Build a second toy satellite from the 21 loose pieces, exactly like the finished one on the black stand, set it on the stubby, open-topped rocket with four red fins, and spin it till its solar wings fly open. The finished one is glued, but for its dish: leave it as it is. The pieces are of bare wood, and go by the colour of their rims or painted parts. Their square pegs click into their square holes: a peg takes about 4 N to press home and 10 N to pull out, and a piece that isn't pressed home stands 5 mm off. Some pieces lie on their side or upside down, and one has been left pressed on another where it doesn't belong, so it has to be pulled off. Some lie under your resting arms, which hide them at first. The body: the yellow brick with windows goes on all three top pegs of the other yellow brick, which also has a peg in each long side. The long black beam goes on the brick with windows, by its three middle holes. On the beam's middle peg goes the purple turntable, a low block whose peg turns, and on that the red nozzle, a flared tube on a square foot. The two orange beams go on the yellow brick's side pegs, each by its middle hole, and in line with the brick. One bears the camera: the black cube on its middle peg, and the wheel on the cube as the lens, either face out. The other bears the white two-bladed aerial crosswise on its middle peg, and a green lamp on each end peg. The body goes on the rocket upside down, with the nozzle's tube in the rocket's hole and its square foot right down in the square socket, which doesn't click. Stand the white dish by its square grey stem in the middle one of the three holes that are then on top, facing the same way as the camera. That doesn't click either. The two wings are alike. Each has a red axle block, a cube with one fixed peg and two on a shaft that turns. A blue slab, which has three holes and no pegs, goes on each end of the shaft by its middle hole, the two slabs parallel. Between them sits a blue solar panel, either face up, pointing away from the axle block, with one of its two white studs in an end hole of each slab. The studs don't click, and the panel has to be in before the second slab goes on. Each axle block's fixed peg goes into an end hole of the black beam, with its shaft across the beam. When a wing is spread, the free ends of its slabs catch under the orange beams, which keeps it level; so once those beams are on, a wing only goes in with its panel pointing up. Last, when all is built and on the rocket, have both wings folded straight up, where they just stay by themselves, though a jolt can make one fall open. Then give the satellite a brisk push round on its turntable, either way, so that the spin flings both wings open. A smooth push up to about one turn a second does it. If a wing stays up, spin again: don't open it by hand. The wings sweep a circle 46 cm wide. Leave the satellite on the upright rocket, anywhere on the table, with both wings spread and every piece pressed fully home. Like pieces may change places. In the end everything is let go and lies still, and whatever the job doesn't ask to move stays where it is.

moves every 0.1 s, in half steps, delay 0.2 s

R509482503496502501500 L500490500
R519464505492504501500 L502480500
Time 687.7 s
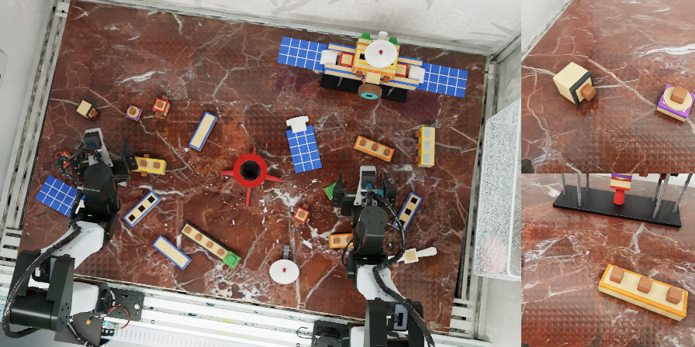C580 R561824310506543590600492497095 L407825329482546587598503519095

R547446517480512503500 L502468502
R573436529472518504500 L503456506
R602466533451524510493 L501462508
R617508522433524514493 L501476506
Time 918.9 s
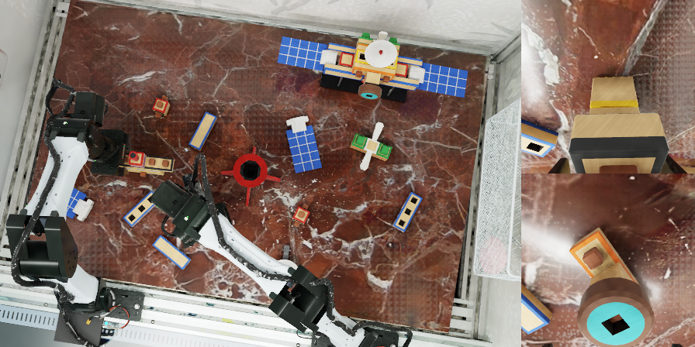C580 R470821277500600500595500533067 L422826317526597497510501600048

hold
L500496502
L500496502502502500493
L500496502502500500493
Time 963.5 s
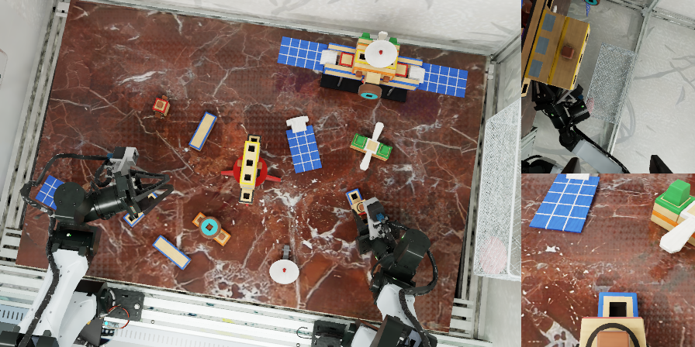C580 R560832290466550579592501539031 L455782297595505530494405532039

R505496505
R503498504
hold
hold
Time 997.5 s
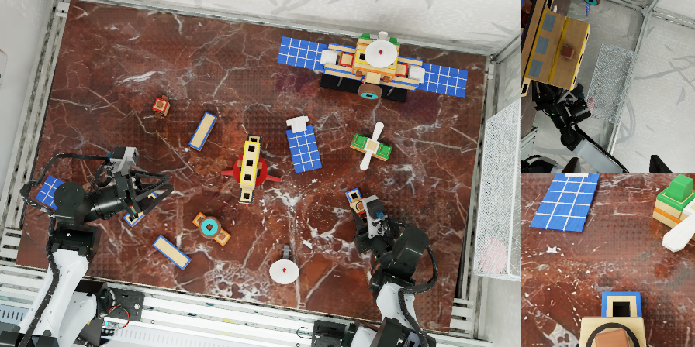C580 R559832290466552578593504538031 L455782297595505530494405532039

R514494514511504492490
R514494514511504492490
R514492512509504493490
R514492510509504493490
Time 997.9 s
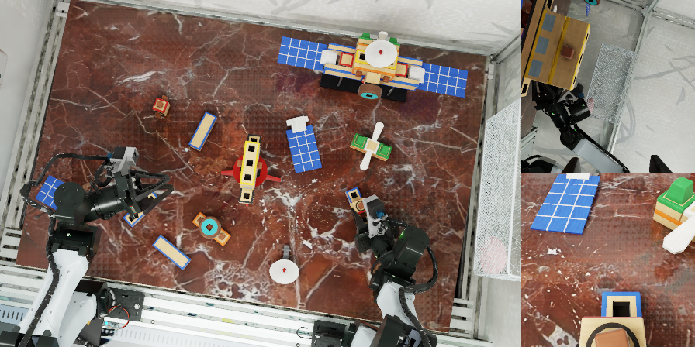C580 R559832291465551578592504538031 L455782297595505530494405532039

R514492510507504491490
R516492510507504491490
R516492510507506491490
R514492510507504493490
R514492510507504493490
R513492508507504493490
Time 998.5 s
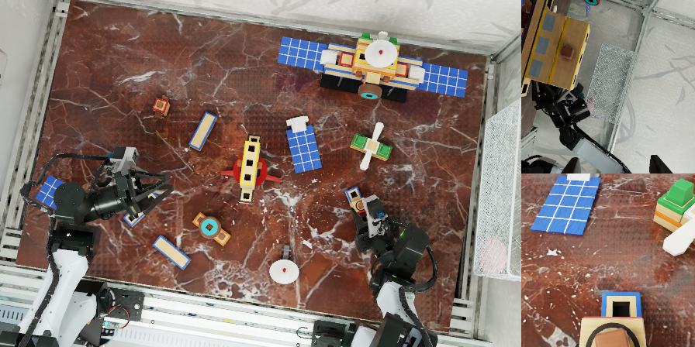C580 R559832291465551579592504539031 L455782297595505530494405532039

R511492506505504495490
R507492505505502495490
R505494505
R501494504
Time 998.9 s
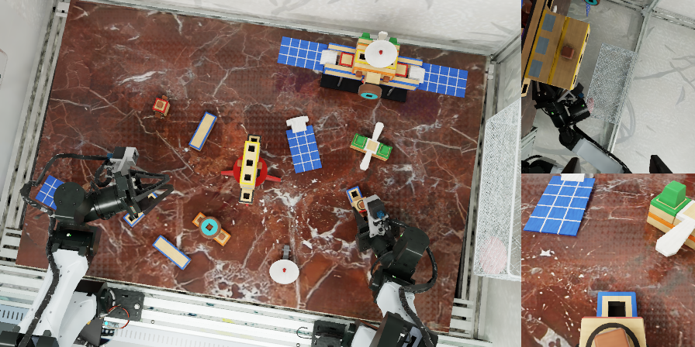C580 R561832292468551580593501537031 L455782297595505530494405532039

R499494504
R496494503
R496494503
R496494501
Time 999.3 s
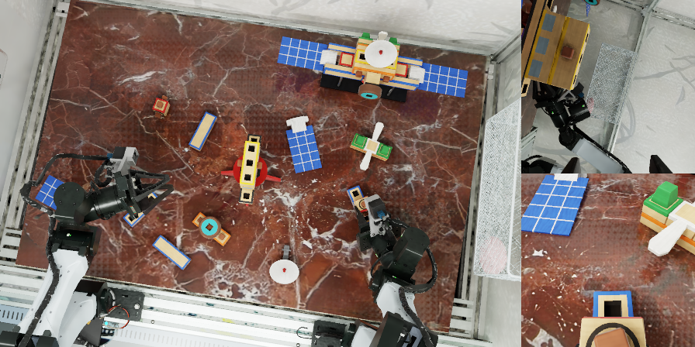C580 R561832292470551581593500536031 L455782297595505530494405532039

R496494503
R496496501
R496496501
R496496501
R496496501
R496496501
R496496501
R496496501
R498496502
hold
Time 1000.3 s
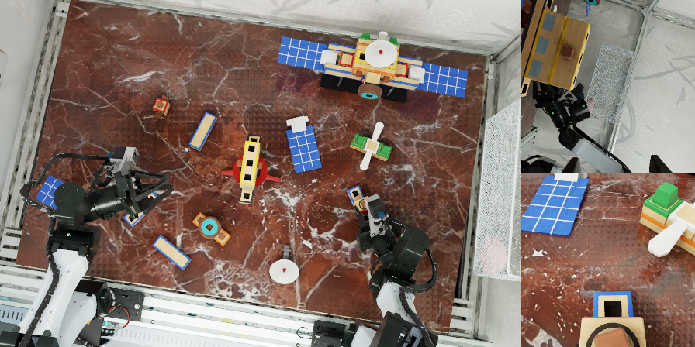C580 R561832292469550581593500536031 L455782297595505530494405532039

hold
hold
hold
R500502500498500500490
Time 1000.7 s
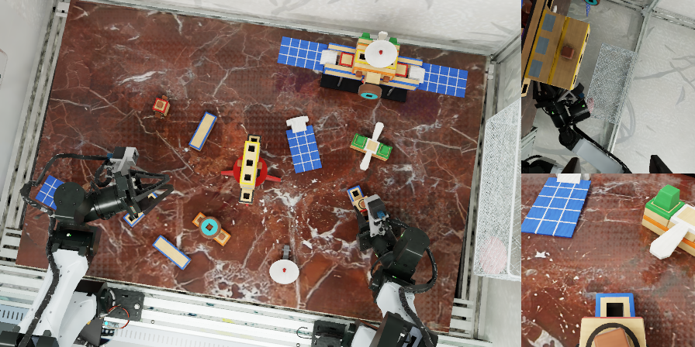C580 R561832292468550581593500537031 L455782297595505530494405532039

R500506500
R500508498496500503490
R500512498494500503490
R500508498
R500508498
R500508498
R500508498
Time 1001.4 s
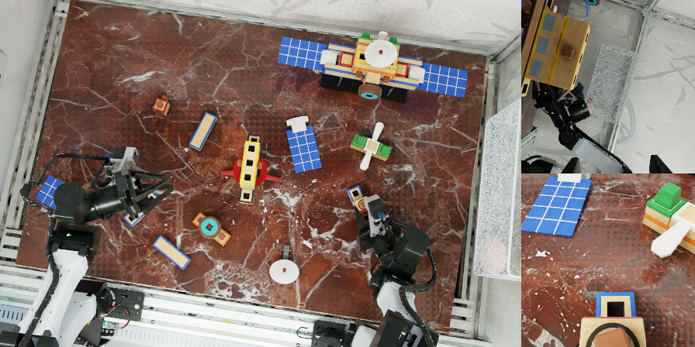C580 R561832292468550580593501537031 L455782297595505530494405532039

R500508498
R500508498
R500508498
R500508498
R500508498
R500506498
R500506498
R499506496
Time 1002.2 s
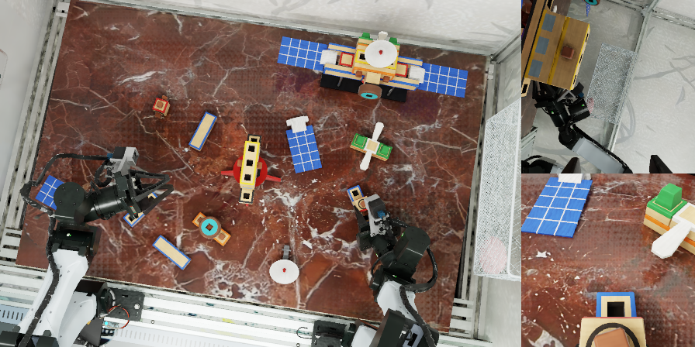C580 R561832292467550580593501537031 L455782297595505530494405532039

R501506496
R501506496
R501506496
R501506496
R502510498500502498490
R502512500502502498490
R502512500
R502512498
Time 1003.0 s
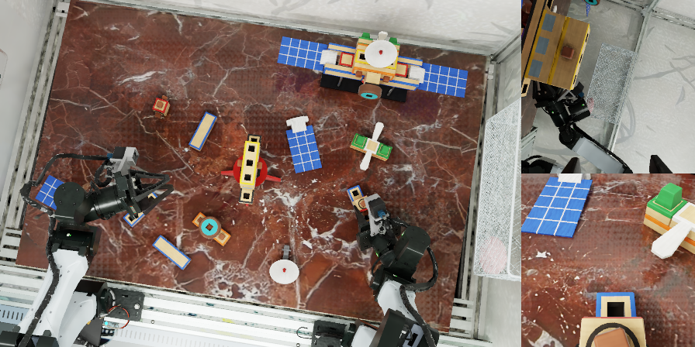C580 R561832293467550580593501537031 L455782297595505530494405532039

R501512494
R501512492
R501512492
R501512492
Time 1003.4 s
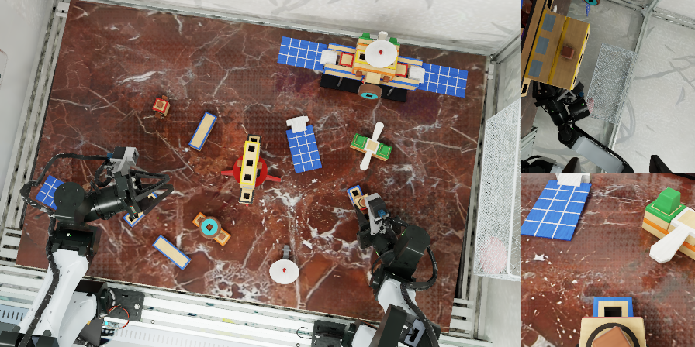C580 R561832293467549581593500538031 L455782297595505530494405532039

R501512492
R501512494
R501512494
R501512494
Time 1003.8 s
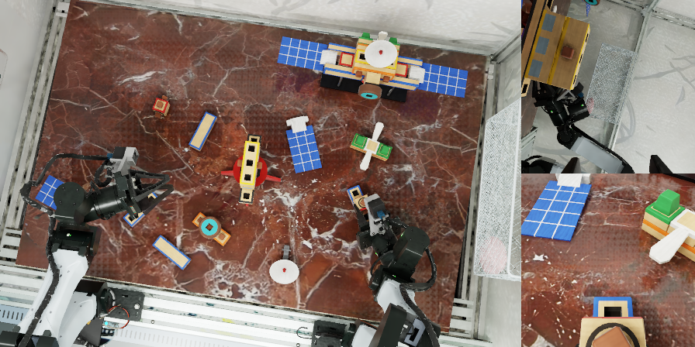C580 R561832293468548582593498537031 L455782297595505530494405532039

R501512494494502501490
R499502496496500501490
R498492498498500500490
R502480502
R505468505
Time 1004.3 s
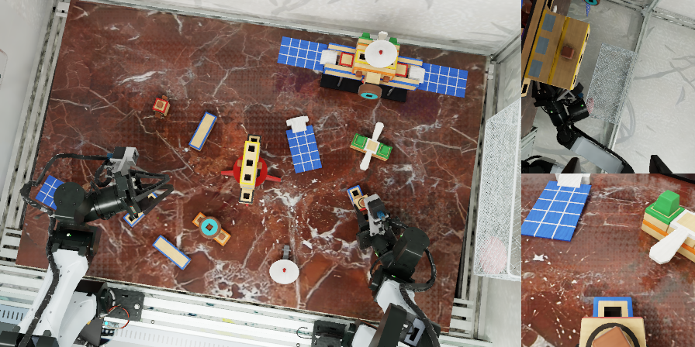C580 R561832293468548582593498537031 L455782297595505530494405532039

R505466509
R502466514
R500474514508496501490
R500482512508496501490
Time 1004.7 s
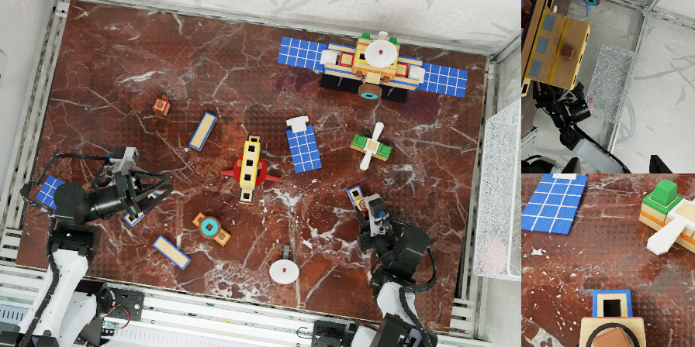C580 R562832292470552580594501535031 L455782297595505530494405532039

R500488510508496501490
R497494509508496501490
R497494509508496501490
R497492505506496501490
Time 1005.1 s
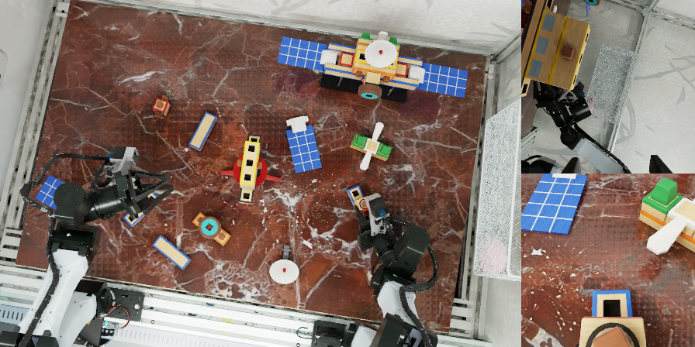C580 R562832292469552580593501536031 L455782297595505530494405532039

R496492503
R496492503
R496492503
R496492501
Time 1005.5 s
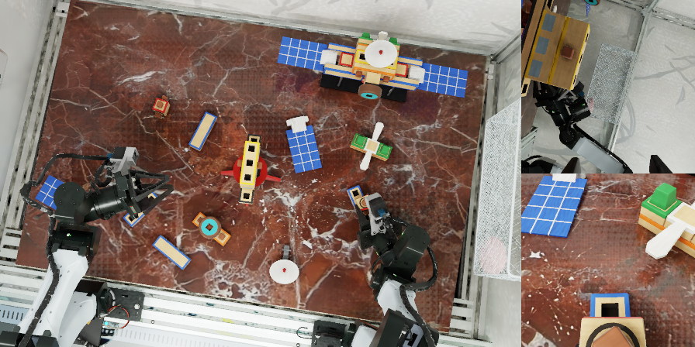C580 R562832293469551581593500536031 L455782297595505530494405532039

R496494503
R498494502
R498494502
R498494502
R498494502
R498494502
R498494502
R498494502
R498494502
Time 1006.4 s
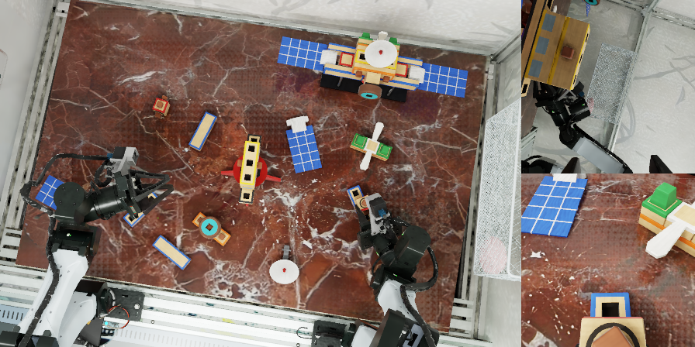C580 R562832293469550580593500536031 L455782297595505530494405532039

R499494504
R499494504
R499494504
R499494504
R499494504
R501494504
R501494504
R501494504
R501494504
R501494504
R500486502
R500478502
R503478506
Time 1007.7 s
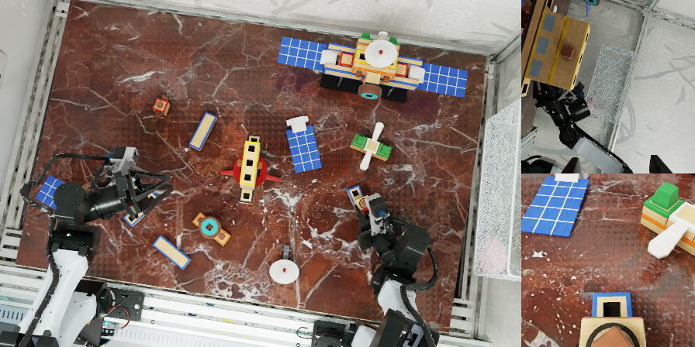C580 R561832292468551580593501537031 L455782297595505530494405532039

R504478512506498497490
R504486512
R504490510
R503498506
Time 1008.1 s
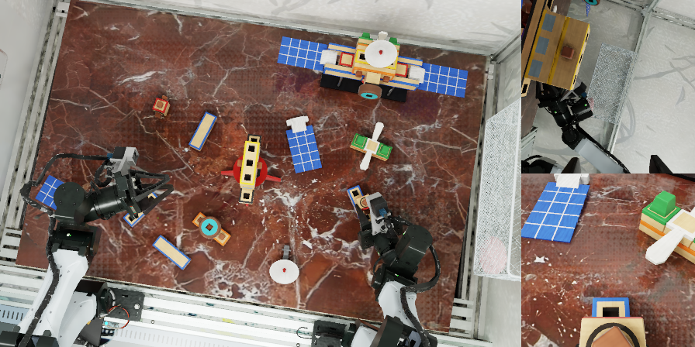C580 R562830293468550580593500537031 L455782297595505530494405532039

R501506504
R500512500502500498490
R500512500
R502504500
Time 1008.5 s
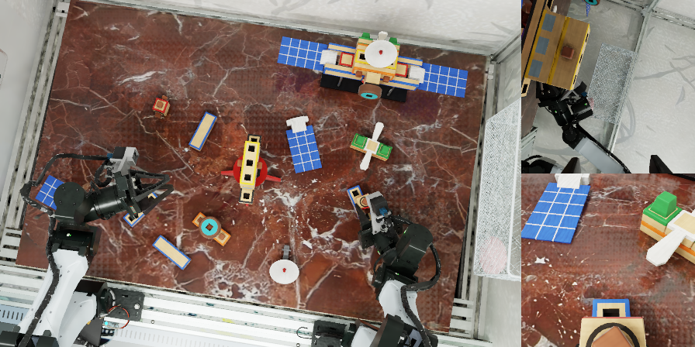C580 R561831293467551580593502537031 L455782297595505530494405532039

hold
hold
hold
hold
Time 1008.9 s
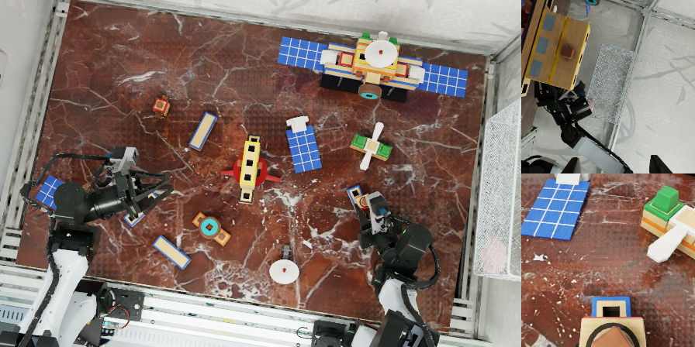C580 R561831293467550580593501537031 L455782297595505530494405532039

hold
hold
hold
hold
